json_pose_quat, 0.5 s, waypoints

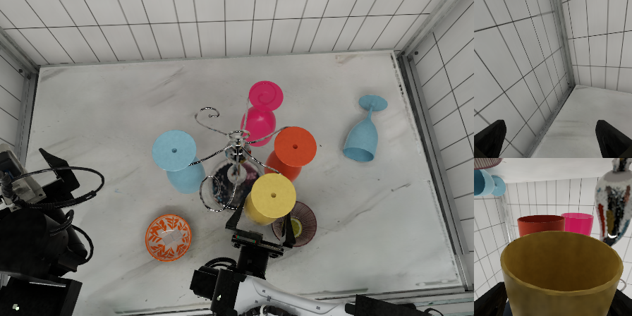R 260 -54 167, 94 -33 -7, 33 94 0, 91. L 329 365 325, 80 59 -13, 54 -80 -27, 92. Camera 162 26 802, 32 -5 -95, -8 -100 2
{"right": {"position": [0.260, -0.054, 0.167], "rotation": [0.672, 0.124, 0.721, -0.114], "gripper": 0.091}, "left": {"position": [0.329, 0.365, 0.325], "rotation": [0.290, -0.739, -0.132, -0.594], "gripper": 0.092}}

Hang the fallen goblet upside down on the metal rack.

{"right": {"position": [0.253, -0.054, 0.167], "rotation": [0.667, 0.123, 0.727, -0.104], "gripper": 0.092}, "left": {"position": [0.328, 0.365, 0.325]}}
